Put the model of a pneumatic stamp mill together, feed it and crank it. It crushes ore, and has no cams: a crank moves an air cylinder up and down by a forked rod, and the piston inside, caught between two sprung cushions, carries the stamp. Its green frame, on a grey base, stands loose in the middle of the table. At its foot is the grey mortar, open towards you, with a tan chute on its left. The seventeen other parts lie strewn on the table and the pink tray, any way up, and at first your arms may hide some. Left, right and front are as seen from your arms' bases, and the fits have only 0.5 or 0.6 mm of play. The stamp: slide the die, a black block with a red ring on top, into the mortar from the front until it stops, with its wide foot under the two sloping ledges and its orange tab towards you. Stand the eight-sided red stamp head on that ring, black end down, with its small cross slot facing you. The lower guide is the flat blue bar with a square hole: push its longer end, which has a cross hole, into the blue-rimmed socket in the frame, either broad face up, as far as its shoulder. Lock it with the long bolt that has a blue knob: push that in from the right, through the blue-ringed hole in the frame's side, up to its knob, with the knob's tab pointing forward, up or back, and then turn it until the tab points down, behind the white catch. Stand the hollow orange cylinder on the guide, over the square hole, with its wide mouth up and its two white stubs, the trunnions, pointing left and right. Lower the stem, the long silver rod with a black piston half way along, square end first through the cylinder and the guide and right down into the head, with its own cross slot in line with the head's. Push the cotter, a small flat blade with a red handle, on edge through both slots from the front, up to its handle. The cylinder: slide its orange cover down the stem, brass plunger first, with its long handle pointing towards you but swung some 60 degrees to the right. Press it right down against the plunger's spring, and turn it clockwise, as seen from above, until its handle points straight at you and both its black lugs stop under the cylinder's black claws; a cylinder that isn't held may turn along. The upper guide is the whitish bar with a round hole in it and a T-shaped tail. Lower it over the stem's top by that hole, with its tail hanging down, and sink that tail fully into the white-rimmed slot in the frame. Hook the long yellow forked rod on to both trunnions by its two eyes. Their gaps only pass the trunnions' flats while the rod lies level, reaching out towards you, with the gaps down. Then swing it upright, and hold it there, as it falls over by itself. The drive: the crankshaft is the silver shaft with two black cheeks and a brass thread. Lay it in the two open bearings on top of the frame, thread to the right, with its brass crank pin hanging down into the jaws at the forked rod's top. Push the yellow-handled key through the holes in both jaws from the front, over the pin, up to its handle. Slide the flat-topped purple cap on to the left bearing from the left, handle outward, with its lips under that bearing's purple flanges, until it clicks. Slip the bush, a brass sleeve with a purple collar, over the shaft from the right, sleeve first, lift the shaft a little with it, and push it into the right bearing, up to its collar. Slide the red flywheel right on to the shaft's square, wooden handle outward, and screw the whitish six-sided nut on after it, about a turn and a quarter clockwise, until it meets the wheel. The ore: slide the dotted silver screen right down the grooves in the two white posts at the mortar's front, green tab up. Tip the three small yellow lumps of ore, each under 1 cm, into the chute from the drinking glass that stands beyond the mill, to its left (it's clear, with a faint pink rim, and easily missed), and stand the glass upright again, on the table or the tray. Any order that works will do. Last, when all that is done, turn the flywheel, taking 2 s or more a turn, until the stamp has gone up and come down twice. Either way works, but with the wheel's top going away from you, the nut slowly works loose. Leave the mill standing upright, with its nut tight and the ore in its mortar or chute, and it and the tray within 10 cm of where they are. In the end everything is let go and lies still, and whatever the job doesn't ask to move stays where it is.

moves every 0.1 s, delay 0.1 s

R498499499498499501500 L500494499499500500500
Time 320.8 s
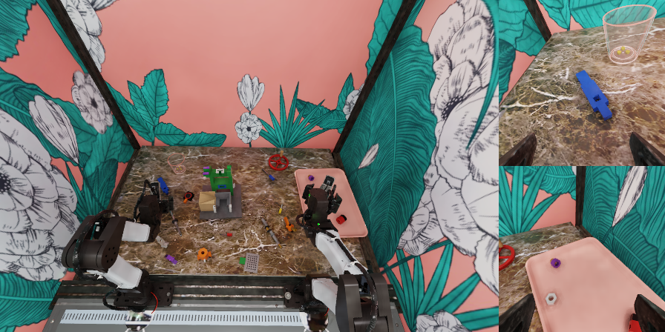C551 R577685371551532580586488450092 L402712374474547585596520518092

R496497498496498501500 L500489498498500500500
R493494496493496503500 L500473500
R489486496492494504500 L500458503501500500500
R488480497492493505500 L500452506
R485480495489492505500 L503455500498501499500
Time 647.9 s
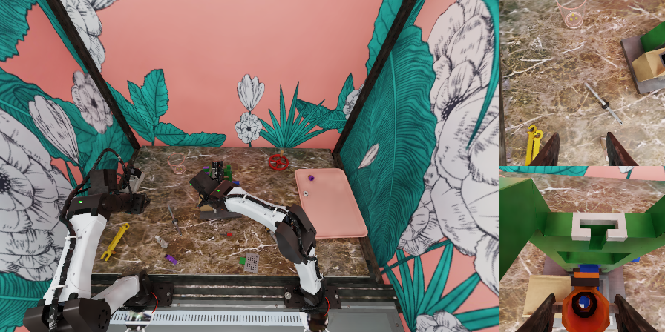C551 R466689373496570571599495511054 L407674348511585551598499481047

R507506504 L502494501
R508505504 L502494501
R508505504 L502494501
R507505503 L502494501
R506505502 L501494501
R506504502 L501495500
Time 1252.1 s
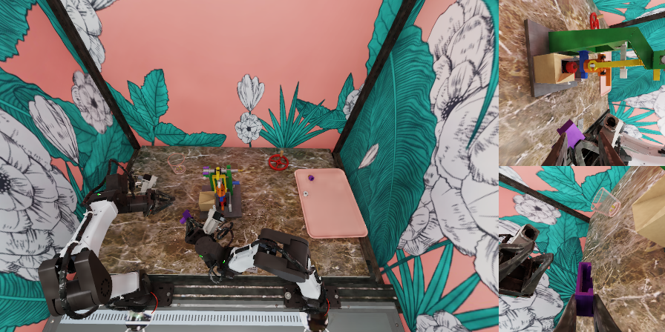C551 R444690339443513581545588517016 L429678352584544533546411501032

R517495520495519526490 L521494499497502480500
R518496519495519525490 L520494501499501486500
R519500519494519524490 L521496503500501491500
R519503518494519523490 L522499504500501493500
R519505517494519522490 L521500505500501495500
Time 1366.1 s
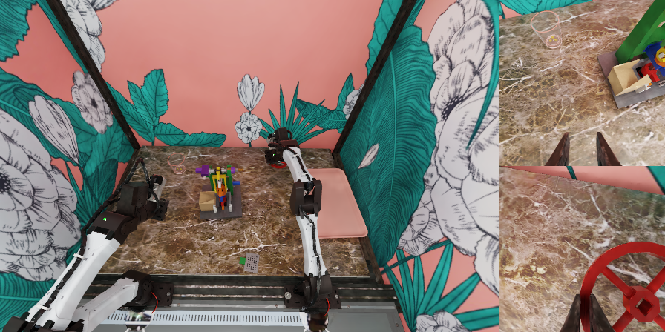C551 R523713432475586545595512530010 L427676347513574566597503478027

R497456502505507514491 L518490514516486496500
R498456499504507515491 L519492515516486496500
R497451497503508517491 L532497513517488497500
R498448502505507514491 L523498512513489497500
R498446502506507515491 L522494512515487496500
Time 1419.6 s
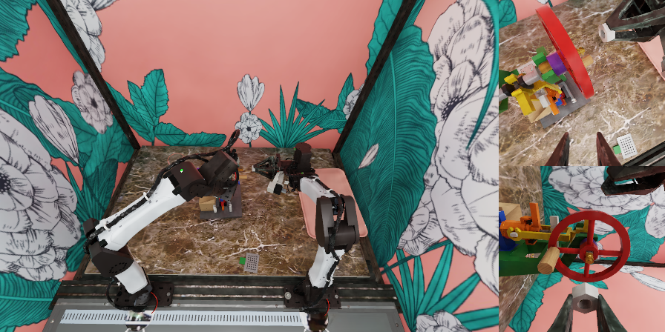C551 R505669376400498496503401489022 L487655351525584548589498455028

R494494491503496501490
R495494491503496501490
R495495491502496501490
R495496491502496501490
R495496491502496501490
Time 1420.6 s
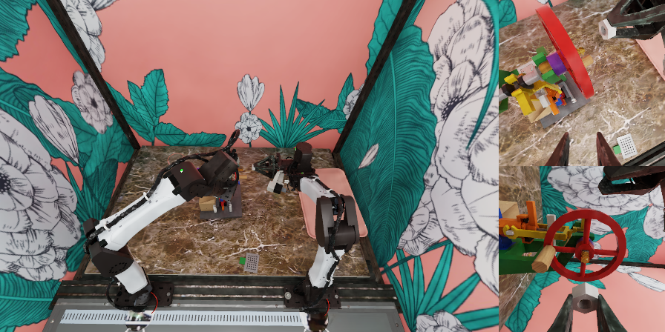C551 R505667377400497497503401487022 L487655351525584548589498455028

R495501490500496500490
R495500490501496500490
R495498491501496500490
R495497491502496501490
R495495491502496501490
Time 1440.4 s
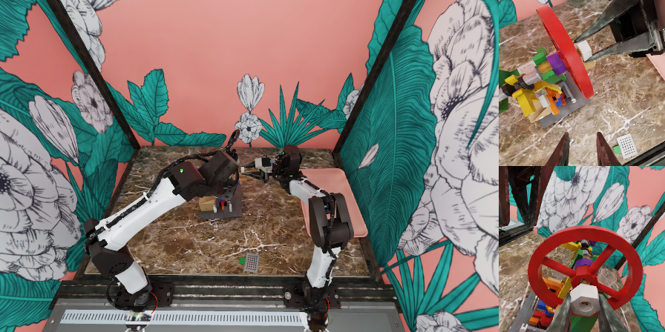C551 R493665370400499495496460591024 L487655351525584548589498455028

R497496499440500495500
R497496500440500495500
R498496500440500495500
R498496501440501495500
R499496502440501495500
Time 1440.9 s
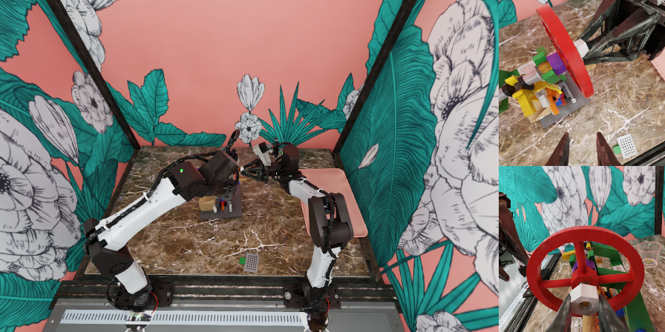C551 R493662370400502493494532594024 L487655351525584548589498455028

R499496502441502495500
R499497503441502495500
R499497503441502495500
R499498503441502495500
R500498504441502494500
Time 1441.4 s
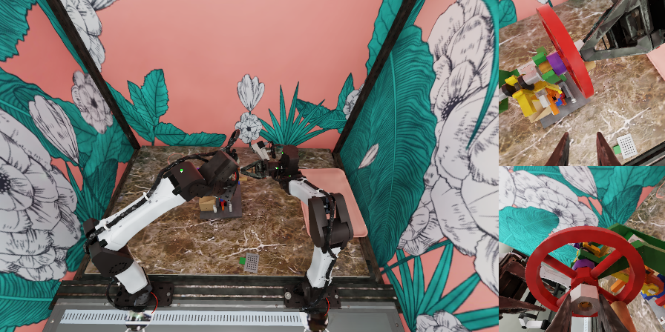C551 R492660372401503490498588548024 L487655351525584548589498455028

R500499504441502494500
R500500504441502494500
R500500505446502495500
R500501505452502495500
R500502505468502497500
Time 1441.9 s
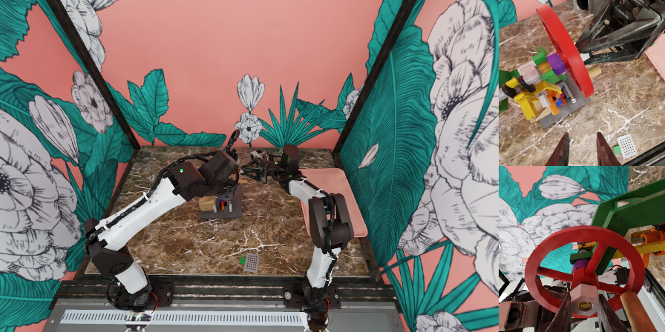C551 R492659375401503488505598481024 L487655351525584548589498455028

R500502505481502498500
R500503505490502499500
R500503505496502499500
R500503505498502500500
R500503505
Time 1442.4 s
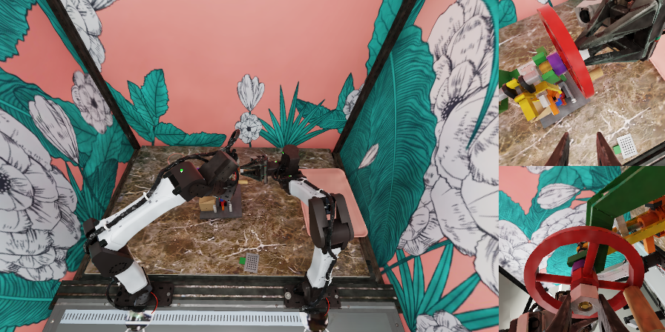C551 R492660376401503488507592461024 L487655351525584548589498455028

R500503505
R499503505
R500503505502502500500
R500503504502502500500
R500503504502502500500
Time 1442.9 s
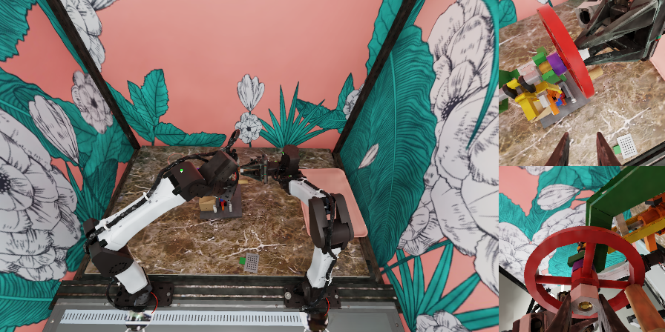C551 R492660376401502488507591458024 L487655351525584548589498455028

R500503504502502500500
R500503504502502500500
R500502503501501500514
R500501501500500500513
R500501501500500500509
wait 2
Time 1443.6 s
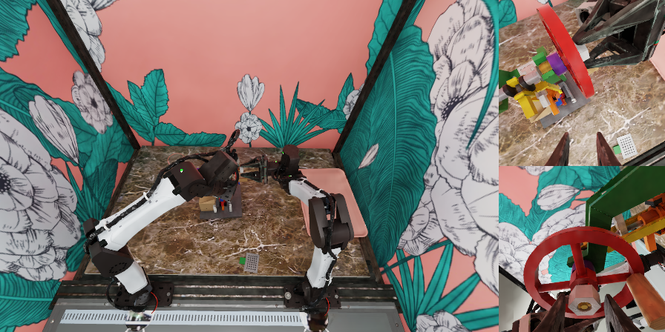C551 R492660376401503488508591458037 L487655351525584548589498455028

hold
R500500501513500501500
R500500501525501503500
R500500501544501504500
R500499501558501506500
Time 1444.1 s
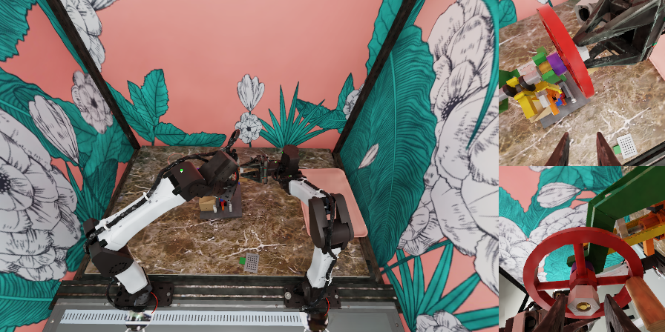C551 R492660376401503488506595469037 L487655351525584548589498455028

R500499501568501507500
R500498501573501508500
R500498501576501508500
R500498501578501508500
R500499501578501508500
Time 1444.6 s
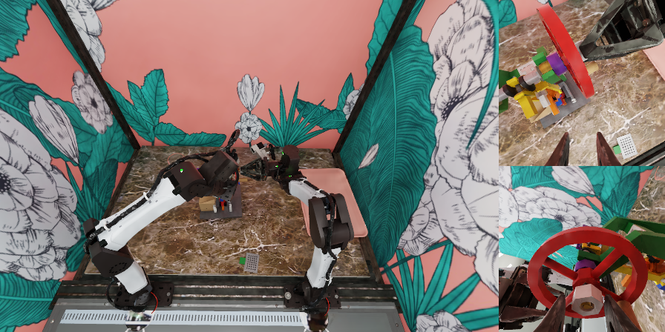C551 R492659372400503490498590544037 L487655351525584548589498455028

R500499501578501508500
R500499501578501508500
R500499501578501508500
R500499501578501508500
R500499501578501508500
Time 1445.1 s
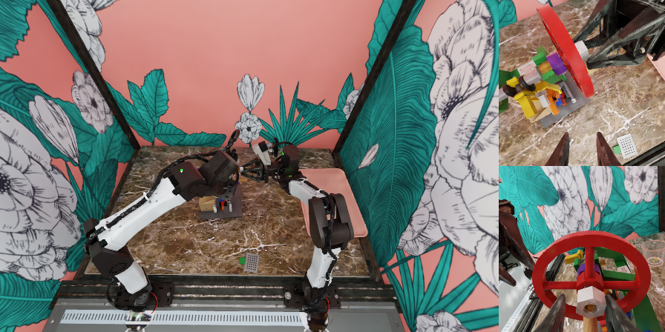C551 R493661369400501493493521598037 L487655351525584548589498455028

R500499501577501508500
R500499501577501508500
R500499501576501508500
R500500501576501508500
R500500501576501507500
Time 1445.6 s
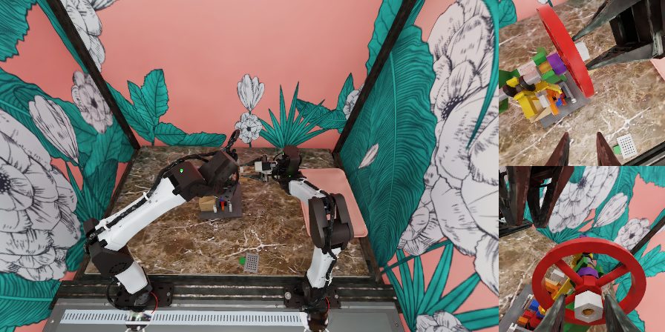C551 R493664369400498492496434575037 L487655351525584548589498455028

R500501501575501507500
R500501501566501506500
R500500501557501506500
R500499501538501504500
R500499501523500502500
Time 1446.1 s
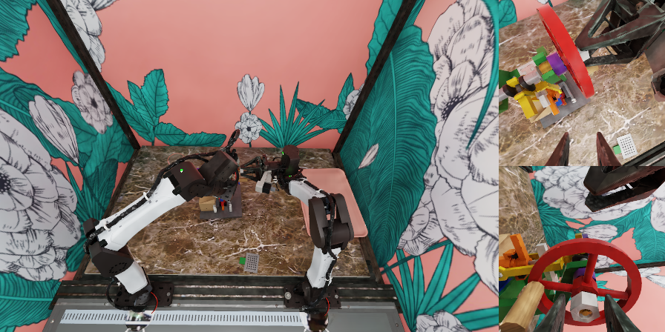C551 R493667371401496490503400504037 L487655351525584548589498455028

R500500501511500501500
R500500501505500500500
hold
hold
R500498501
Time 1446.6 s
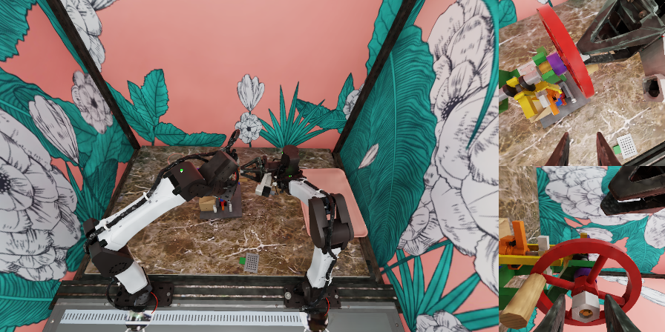C551 R492668371401496489505401488037 L487655351525584548589498455028

R500497501
R500497501
R500496501
R500496501
R500496501
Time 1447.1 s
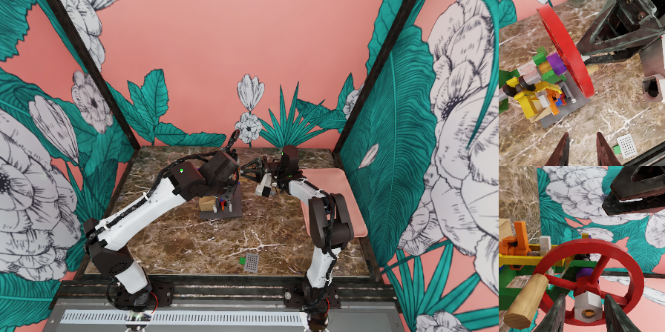C551 R493668371401497490504401489037 L487655351525584548589498455028

R500496501
R500496502
R501496502
R501496503
R502497503
R502497504
R501498504
R501498504
R501499503
R501500503
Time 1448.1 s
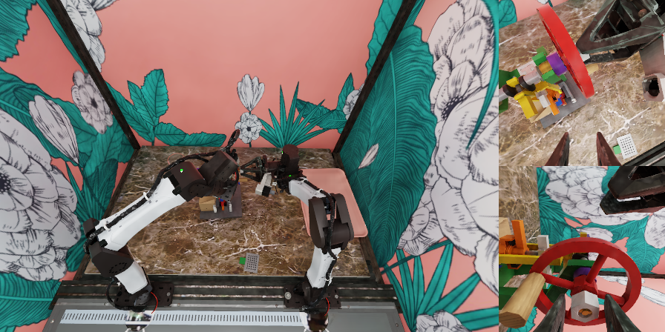C551 R492667372401497489505401489037 L487655351525584548589498455028

R501500503
R501500503
R501500503
R501500503
R501500502
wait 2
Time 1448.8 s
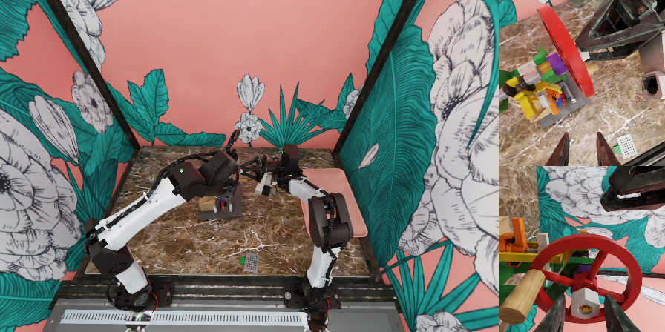C551 R493667372401497490505401488037 L487655351525584548589498455028

hold
R501500500499500500494
R501500500499500500494
R501500500499500500488
R500500500500500500488
R500500499500500500488
R500500499500500500488
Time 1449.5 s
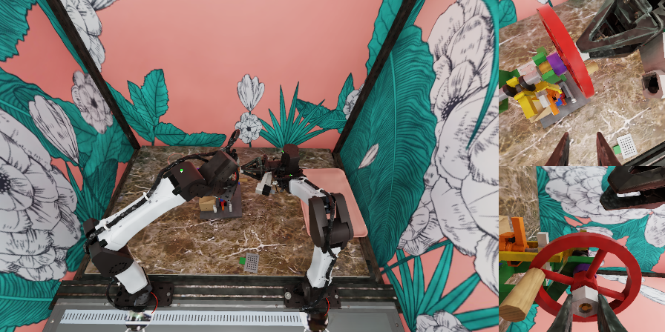C551 R493667373401497490505401489023 L487655351525584548589498455028

R500500499500500500494
R500500499500500500494
R500500499500500500494
R500500499500500500504
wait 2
R498500499
R496500499
R496500499490500499500
R496500499480500498500
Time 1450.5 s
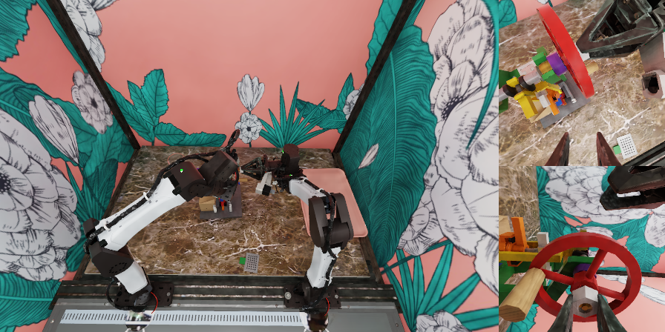C551 R493667373401497490504401489022 L487655351525584548589498455028

R498500500465500497500
R498500500455500496500
R498501500448500495500
R498501500444500495500
R498501500442500494500
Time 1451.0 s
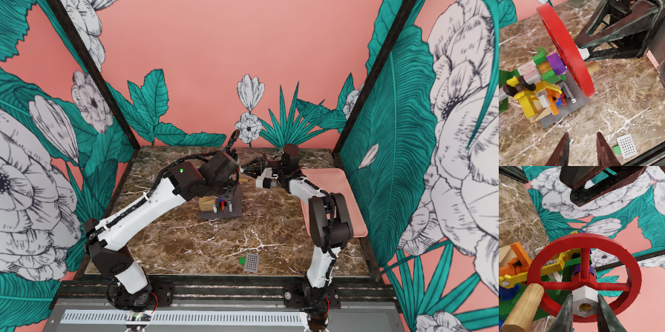C551 R493666371400497491500406533022 L487655351525584548589498455028

R498502500441500494500
R498502499440500494500
R498501499440500494500
R498501499439500494500
R498501499439500494500
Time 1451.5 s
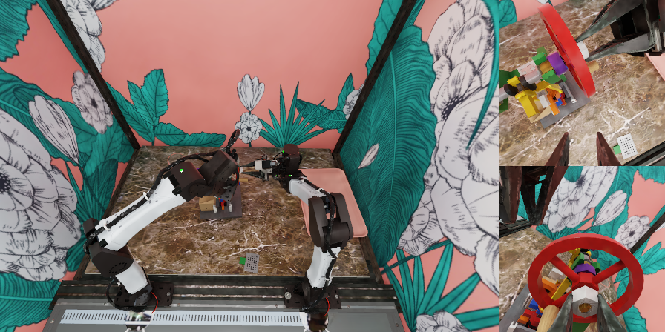C551 R493664370400499493495449586022 L487655351525584548589498455028

R498501499439500494500
R498501499439500494500
R498501500439500494500
R498501499440500494500
R498501500440500494500
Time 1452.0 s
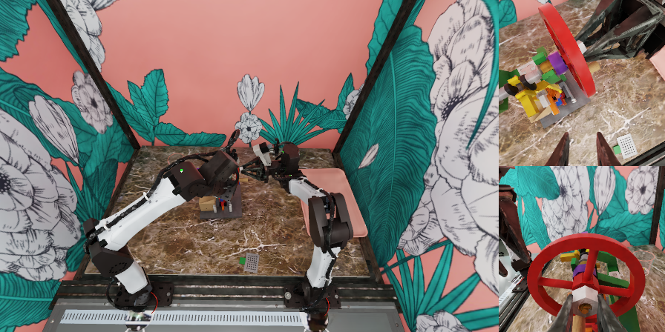C551 R493661370400501493494519598022 L487655351525584548589498455028

R498501499440500494500
R498501499440500494500
R498501499440500494500
R498500499440500494500
R499500499440500494500
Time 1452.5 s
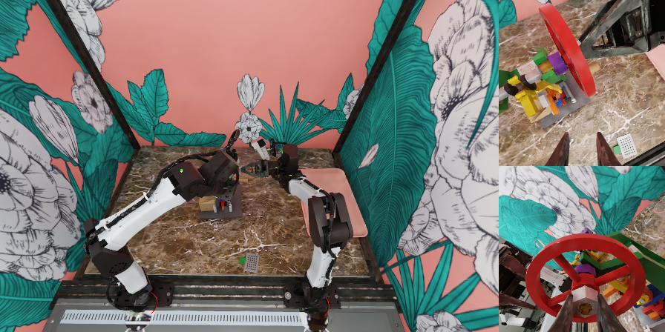C551 R492659373400503492497580560022 L487655351525584548589498455028

R499500499440500494500
R499500499440500494500
R498500499446499495500
R498500499453499496500
R498500498468499497500
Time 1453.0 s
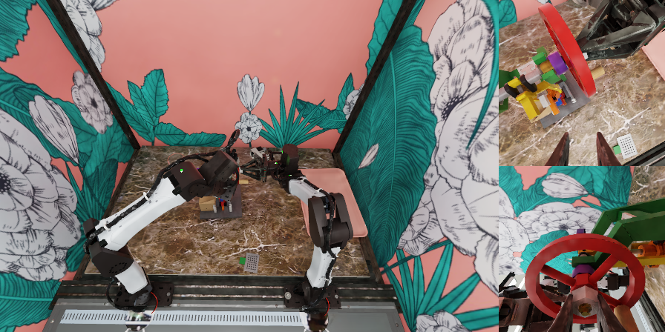C551 R492659376401503490504600495022 L487655351525584548589498455028

R498500498483499499500
R499501499493499500500
hold
hold
hold
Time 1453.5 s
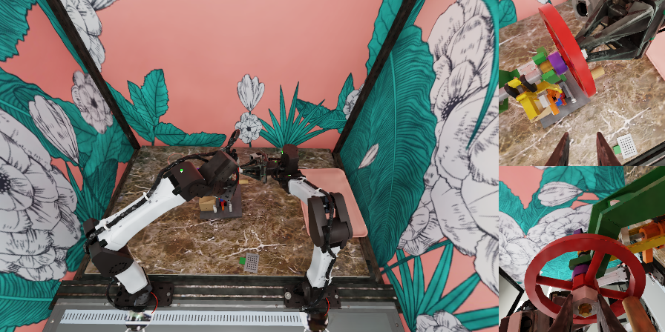C551 R492660377401503488506596471022 L487655351525584548589498455028

R499501499504500500500
R499501499503500500500
hold
hold
hold
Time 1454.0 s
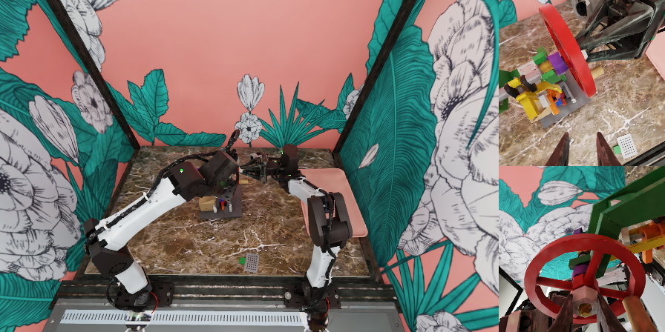C551 R492660377401503488506596473022 L487655351525584548589498455028

R499500499501500500515
R500500500499500500515
R501500500499500500510
hold
hold
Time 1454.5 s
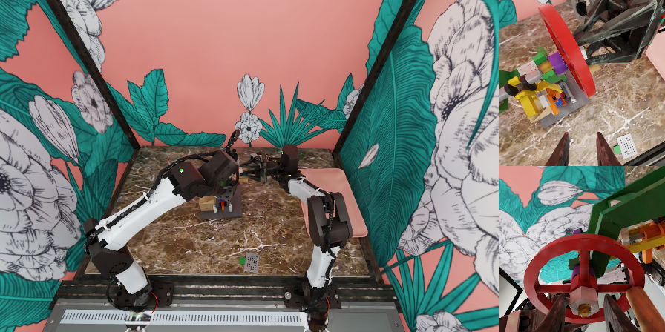C551 R492660377401503488506596473036 L487655351525584548589498455028

hold
R500500500512500501500
R500500500525500503500
R500500500544500505500
R500500500559501506500
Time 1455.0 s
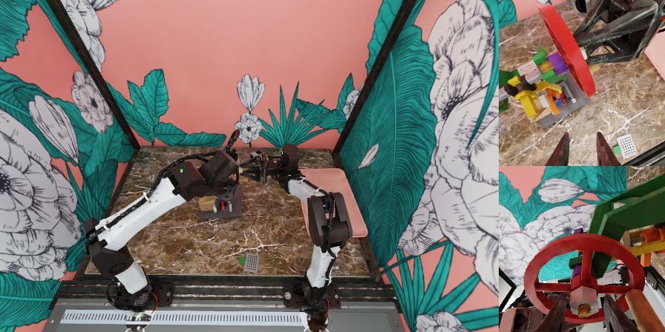C551 R492660376401503488505599484036 L487655351525584548589498455028

R500501500569501507500
R500502500573501507500
R500502499575501507500
R500502499576501507500
R500501499576500508500
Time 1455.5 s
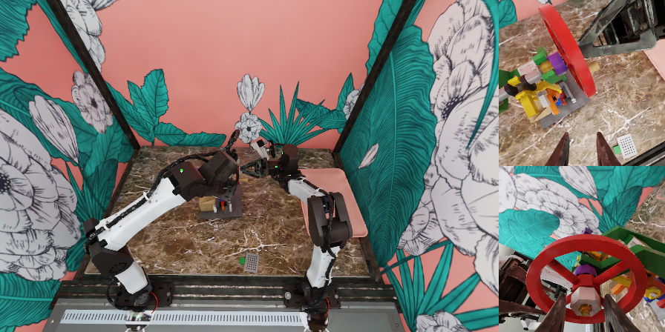C551 R492659373400502491497580560036 L487655351525584548589498455028

R500501499576500508500
R500501499577500508500
R500502500577501508500
R500502500577501507500
R500502500576501507500
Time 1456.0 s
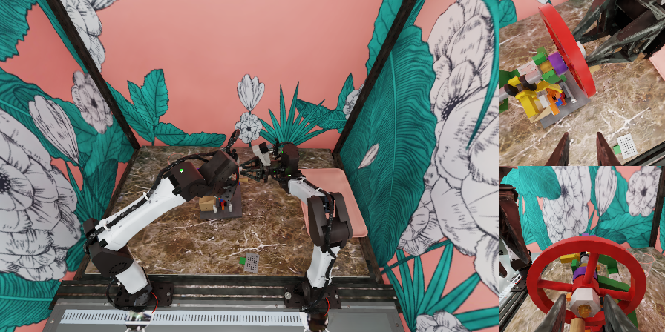C551 R492661370400500493493500600036 L487655351525584548589498455028

R500503499575501507500
R500501499575500507500
R500501499574500507500
R500501499574500507500
R500500500566501507500
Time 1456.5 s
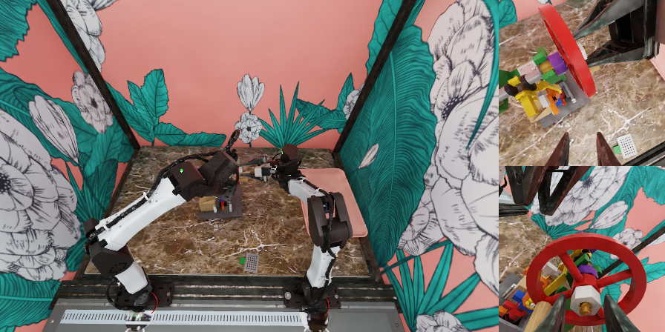C551 R492666370400497492497420560036 L487655351525584548589498455028

R500499500557500506500
R500500500538500504500
R500501500522500502500
R500501500510500501500
R500501500504500500500
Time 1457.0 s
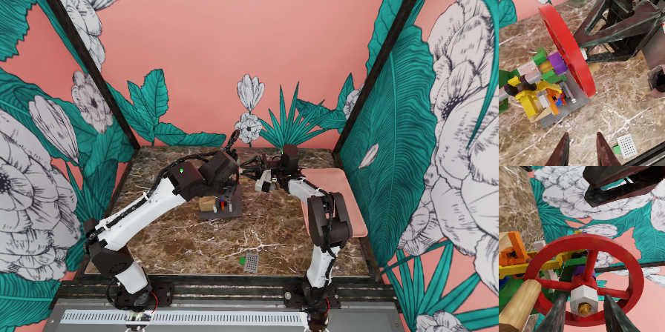C551 R492667372401496490503400507036 L487655351525584548589498455028

hold
R500501499
R501501499
hold
hold
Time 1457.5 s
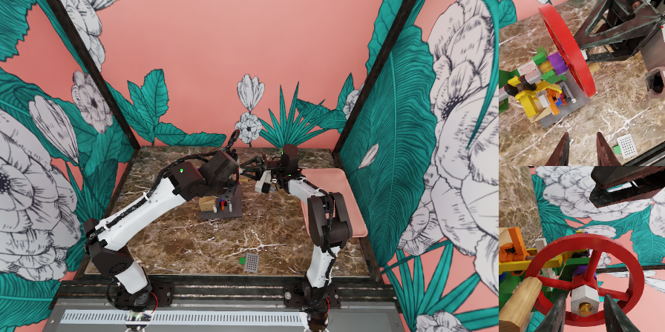C551 R492667372401496490504400503036 L487655351525584548589498455028

hold
hold
hold
hold
hold
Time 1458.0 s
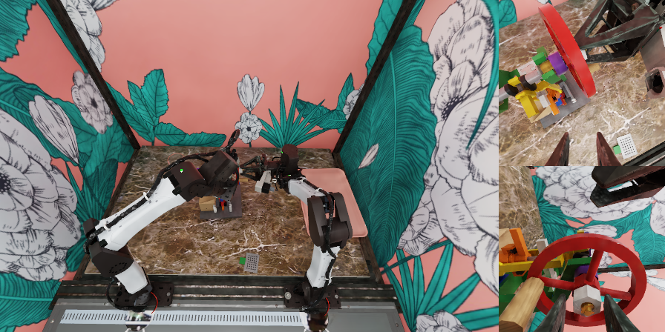C551 R492668372401496490503400505036 L487655351525584548589498455028

R501498500
R501498500
R501498500
R501497499
R501497499
R500498499
R500498499
R500497499
R500497499
R500497499
R500497499
R500497499
R500498499
R500498499
R500498499501500500494
R500498499501500500494
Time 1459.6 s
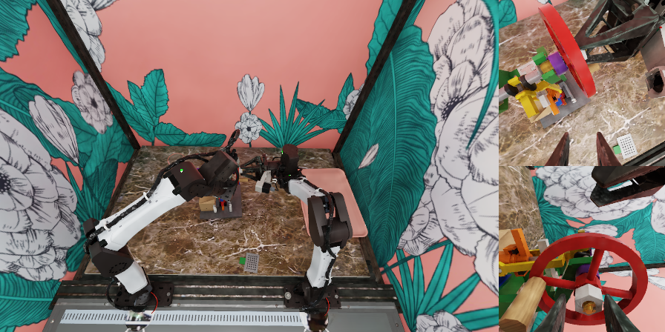C551 R492668372401497490503400506035 L487655351525584548589498455028

R500498500501500500488
R500497499501500501488
R500498500501500501488
R500501500500500500488
R500501500501500500494
